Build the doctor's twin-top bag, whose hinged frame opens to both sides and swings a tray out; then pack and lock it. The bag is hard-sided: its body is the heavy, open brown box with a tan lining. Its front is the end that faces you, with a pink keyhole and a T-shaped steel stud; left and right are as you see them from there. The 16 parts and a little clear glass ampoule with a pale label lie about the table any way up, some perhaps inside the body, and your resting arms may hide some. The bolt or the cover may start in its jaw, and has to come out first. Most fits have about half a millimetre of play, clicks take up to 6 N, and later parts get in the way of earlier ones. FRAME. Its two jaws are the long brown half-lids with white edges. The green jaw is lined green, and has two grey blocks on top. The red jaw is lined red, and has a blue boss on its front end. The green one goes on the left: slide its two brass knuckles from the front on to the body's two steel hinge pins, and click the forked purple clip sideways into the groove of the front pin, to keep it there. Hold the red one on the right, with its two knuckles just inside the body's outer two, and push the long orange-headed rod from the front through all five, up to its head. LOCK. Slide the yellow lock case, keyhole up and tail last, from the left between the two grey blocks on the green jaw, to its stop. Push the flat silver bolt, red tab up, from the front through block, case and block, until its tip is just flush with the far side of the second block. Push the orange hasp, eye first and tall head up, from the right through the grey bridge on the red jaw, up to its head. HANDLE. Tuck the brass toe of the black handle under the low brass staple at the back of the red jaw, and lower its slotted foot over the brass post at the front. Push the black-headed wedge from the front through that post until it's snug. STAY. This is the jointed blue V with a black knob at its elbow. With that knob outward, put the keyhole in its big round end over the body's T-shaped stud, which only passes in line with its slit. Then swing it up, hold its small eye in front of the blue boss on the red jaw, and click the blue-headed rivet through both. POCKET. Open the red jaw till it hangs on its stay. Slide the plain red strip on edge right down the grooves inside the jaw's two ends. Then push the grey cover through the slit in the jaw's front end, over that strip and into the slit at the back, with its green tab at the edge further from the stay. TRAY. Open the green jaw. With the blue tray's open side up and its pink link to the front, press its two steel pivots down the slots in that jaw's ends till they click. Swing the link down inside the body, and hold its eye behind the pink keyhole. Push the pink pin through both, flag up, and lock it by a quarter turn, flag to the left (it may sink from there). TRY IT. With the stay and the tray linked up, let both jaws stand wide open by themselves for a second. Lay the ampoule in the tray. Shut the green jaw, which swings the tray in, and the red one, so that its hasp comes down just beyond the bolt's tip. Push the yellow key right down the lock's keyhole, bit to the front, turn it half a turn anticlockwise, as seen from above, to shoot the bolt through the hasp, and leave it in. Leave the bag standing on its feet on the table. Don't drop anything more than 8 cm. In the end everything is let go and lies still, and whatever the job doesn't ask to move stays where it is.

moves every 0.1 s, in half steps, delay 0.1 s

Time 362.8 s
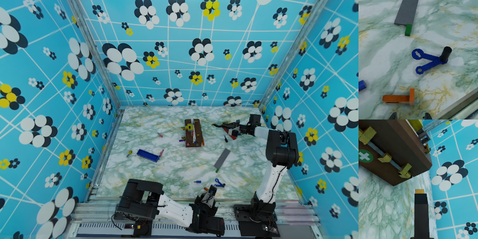C549 R569692397409521536503416555012 L537708298543555572586499450024

R494464480500494507490 L496508493
R494464480500492507490 L496508493
R494466480500492507490 L496508493
R492464481500494507490 L495508496
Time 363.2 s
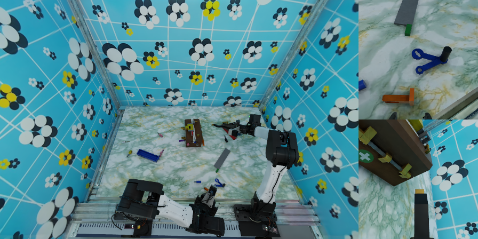C549 R569692397409521536503417555012 L537708298543555572586499449024

R493462483503494508490 L496506498
R495460484503494508490 L496504501
R495462484503494508490
R493462483501494509490
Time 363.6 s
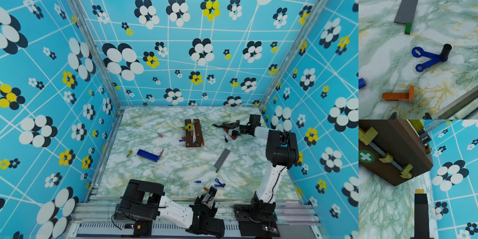C549 R569692396409521536503416555012 L537709297543555572586500449024

R493462483501494509490
R493462483500494507490
R492464481500494507490
R492464481500494507490
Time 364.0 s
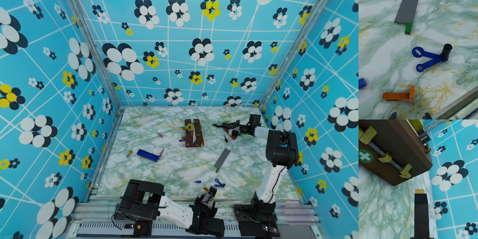C549 R569692397409521536503416555012 L537709297542555572586500449024

R493464483500494507490
R493464483500494507490
R495464482500494507490
R495464482500494507490
R493464483500494507490 L504506509
R493462483501494509490 L508512519
R493462483501494509490 L515516526
R493464483501494509490 L520514530
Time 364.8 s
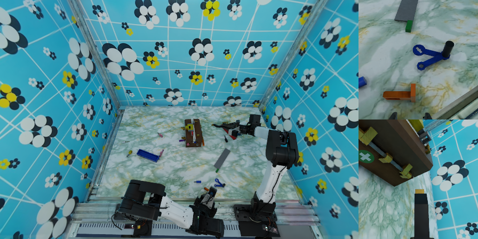C549 R569692397409521536503416555012 L536711298542555573586502449024

R494464480500494507490 L523512528
R494464480500494507490 L523508521497504495500
R494464480500494507490 L520508513497506495500
R494464480500494507490 L520508513497506495500
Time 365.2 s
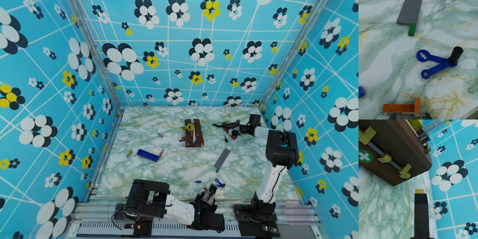C549 R569692397409521536503416555012 L538713302541554574587503450024

R494464480500494507490 L520508513495504496500
R494466480500494507490 L522508515495504496500
R494466480500494507490 L520506513495502496500
R494466480500494507490 L519502507495504496500
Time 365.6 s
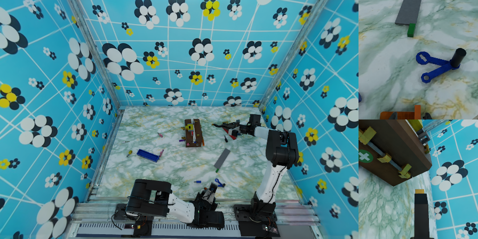C549 R569692397409521536503416555012 L539714304541554574586503450024

R494466480500494507490 L517500503495504496500
R494466480500494507490 L517496503494504494500
R493470483500494507490 L515496505495502496500
R496482486499494506490 L512496504495502496500
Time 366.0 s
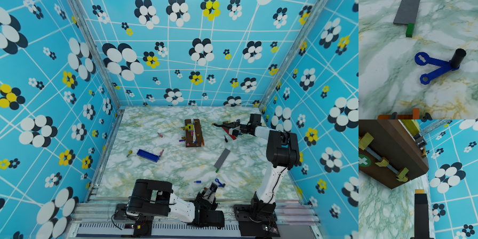C549 R568689396408519536503416554012 L539715304542554573586503449024

R497496492 L512496504495502496500
R499502496 L512496504495502496500
L512496504495502496500
L512496504495502496500
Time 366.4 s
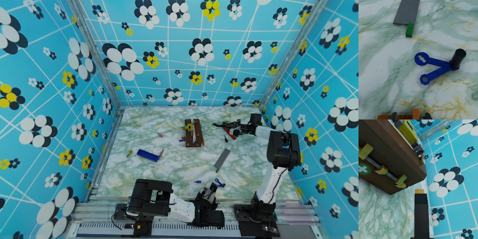C549 R568688394408518534504417555012 L539715304542554573586503449024

L512496504495502496500
L511496502497502495500
R502498503 L512496500
R501500504 L509496499
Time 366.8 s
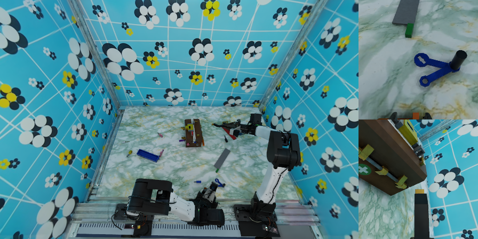C549 R568688394407518533504416555012 L540715305542555572586501449024

R502500503 L506496498
R502502503 L504496499
R502502503 L503498501
R502502503 L503498501
R502502503 L503498501
R502504503
R502504503
R502504503
R502504503
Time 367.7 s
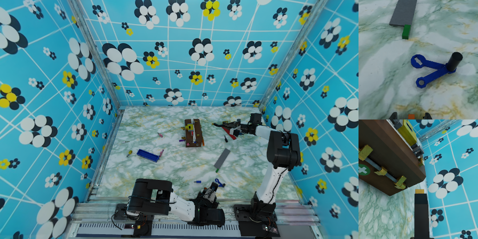C549 R568687394407517533504416554012 L541715304544554572586500448025

R502504503
R502504503
R501504502
R501506502
R501506502
R500506500
R500506500 L501498497500500500475
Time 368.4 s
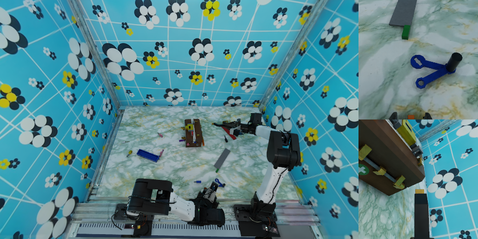C549 R568687394407517533504416554012 L541715304544554572586500448024

R500506500 L501498494500500500475
R501506502 L501498494500500500491
R500506500 L501498494
R500506500 L501498494
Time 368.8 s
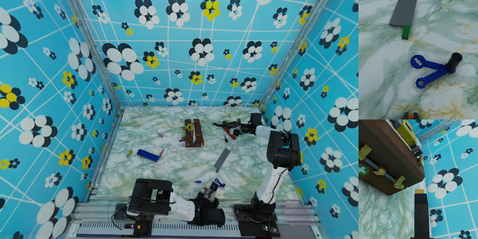C549 R568687394407517533504416554012 L541715304544554572586500448005

R500506500 L501498494
R500506500 L502498496
R500506500
R500506500
R500506500
R500506500
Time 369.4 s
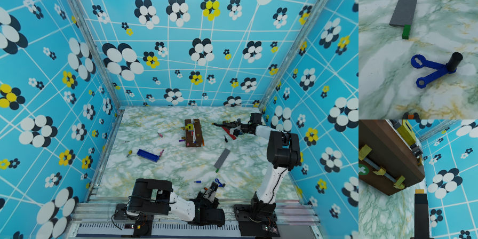C549 R568687394407517533504416554012 L541715304543554572586500448005

R500506500
R500506500
R500506500
R500506500
R500506500
R500506500
R500506500
R500504500
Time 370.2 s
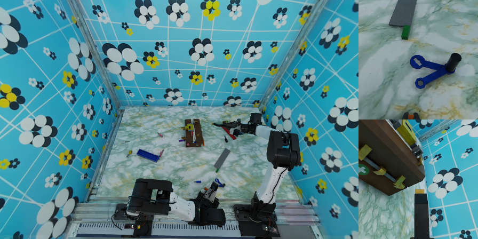C549 R568687394407517533504416555012 L541714304543554572586500448005

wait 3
L498488501
L498476501
L500454507
L504432514499498498496
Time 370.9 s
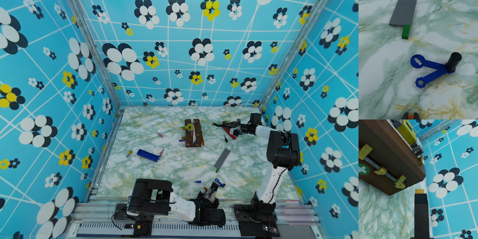C549 R568687395407517533504416555012 L541714304543555572586501448005

L524412544499490496496
L542406571499484498496
L539426592499482503496
L526450591500484507496
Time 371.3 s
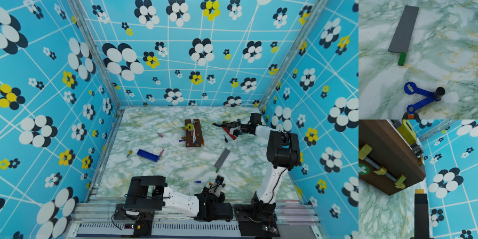C549 R568687395407517533504416555012 L548700310542553574588496453005

L514480577497488514496
L512494573497490517496
L513488578497492514496
L512482581497492509496
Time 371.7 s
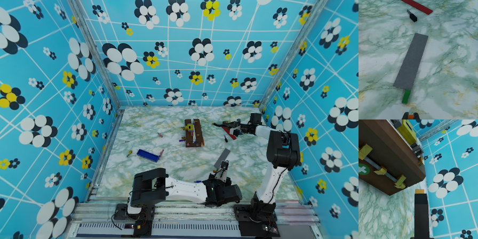C549 R568687395407517533504416555012 L553693323534552578593497462005

L512480583497490509496
L510482584496490508496
L509486583496492508496
L498488585494492509496
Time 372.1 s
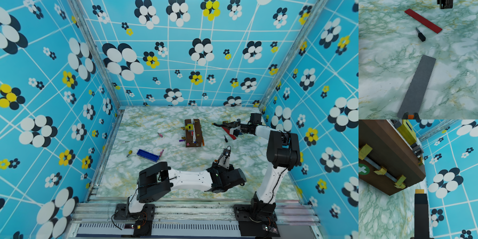C549 R568687395407517533504416555012 L556687337527552581595497470005

L497488586494492509496
L495488584496492508496
L491490585496490508496
L487492585496492508496
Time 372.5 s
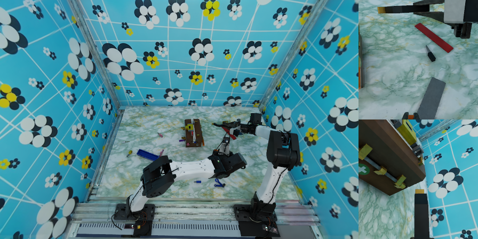C549 R568687395407517533504416555012 L556683351521552583597497477005

L485492586496492508496
L479492588494492506496
L477494589494492506496
L475496586494492506496
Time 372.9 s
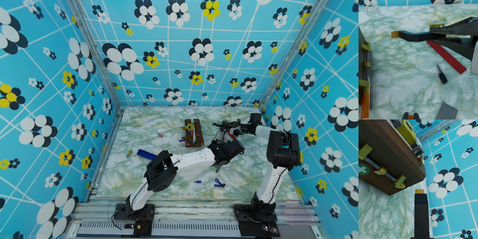C549 R568687395407517533504416555012 L554679364514553584599498484005

L471498584494492506496
L468500583494492506496
L466498582496492505496
L461500583496492505496
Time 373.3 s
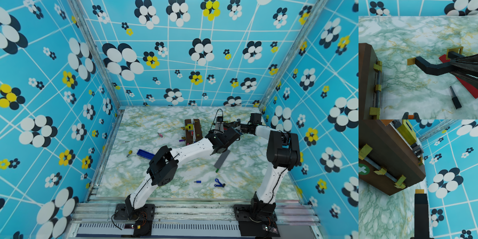C549 R568687395407517533504416555012 L550676378508553585600498492005

L456502582496492505496
L454502580495492503496
L453504578495492503496
L455508570495494503496
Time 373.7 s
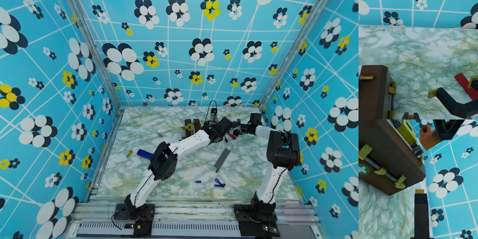C549 R568687395407517533504416555012 L543674391501552585600499499005

L460512560495496503496
L469514547495498503496
L480522535
L488528525
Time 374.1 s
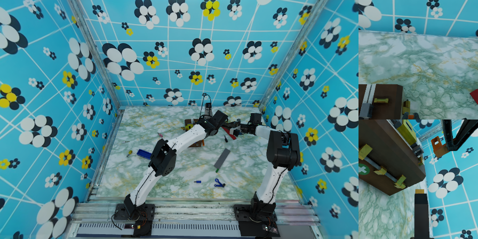C549 R568687395407517533504416555012 L537674400496553585600500504005

L490532521496502501496
L492536520
L493532519
L493534519
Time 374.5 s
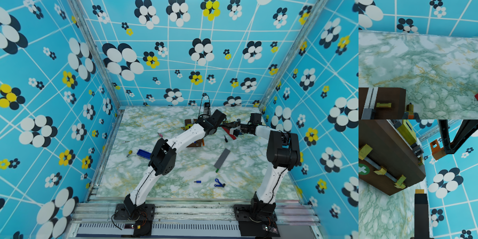C549 R568687395407517533504416555012 L536676401496553585600500505005

L495536518
L494540516
L494538516
L495530515
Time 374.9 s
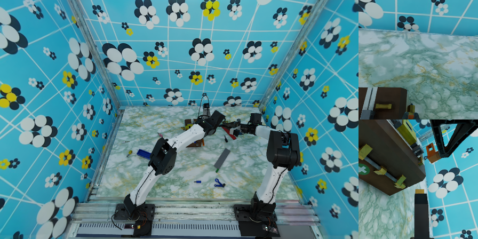C549 R568687395407517533504416555012 L535679402495554584600501505005

L498520516
L497518514
L496520512
L496520512
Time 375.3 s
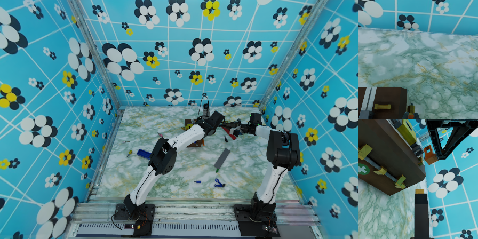C549 R568687394407517533504416555012 L535680402496553585600500505005

L496520512
L496520512
L496520512
L496520512
L496520512
L496520512
L496520512
L496518512
L497518509
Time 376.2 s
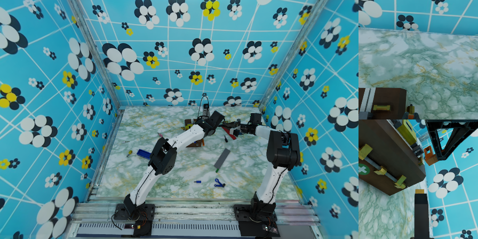C549 R568687394407517533504416555012 L535680403496553584600500505005

L499514506
L501508502
L501508502
L501506502
L500506500
L500506500
L500506500
L501504502
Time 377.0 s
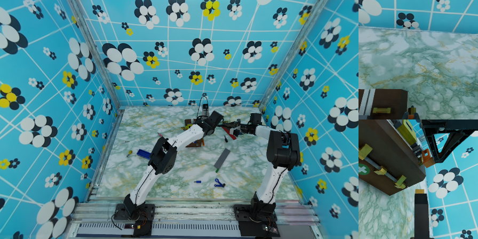C549 R568687394407517533504416555012 L534682404496554584600500504005

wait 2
L499510503
L498516501501500502496
L497518502
L495516503
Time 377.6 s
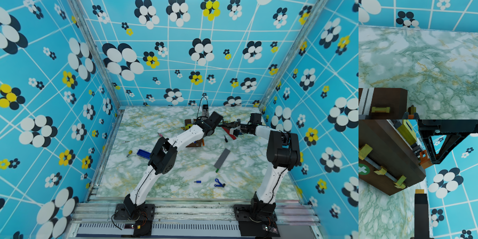C549 R568687394407517533504416555012 L534683403496554584600501504005

L496512505
L496514505
L493510504
L489508505
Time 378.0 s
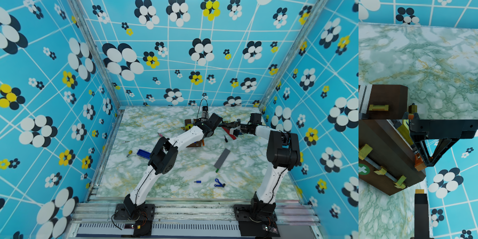C549 R568687394407517533504416555012 L534686403496554584600502504005

L491504504
L491502501
L490502499
L489502498
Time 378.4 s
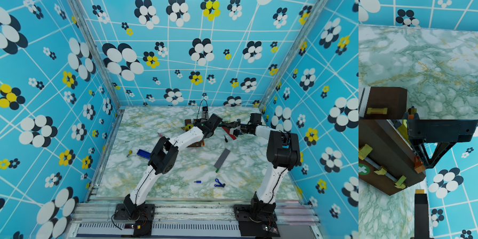C549 R568687394407517533504416555012 L534686404496553585600501504005

L489502498
L489502498
L491504497
L491504497
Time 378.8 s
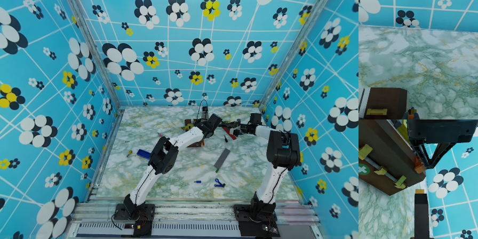C549 R568687394407517533504416555012 L534686404496552585600501504005

L491504497
L491504497
L491504497
L491504497
L491504497
L491504497
L492504496
L492504496
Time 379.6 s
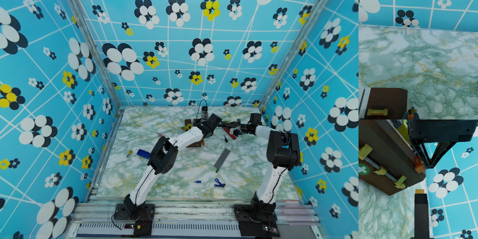C549 R568687394407517533504416555012 L534686404497553585600500504005

L492504496
L493504497
L495504496
L495504496
L495502496
L495504496
L495504496
L495504496
L495504496
L491504497
L488502496
L488502496
L492502496
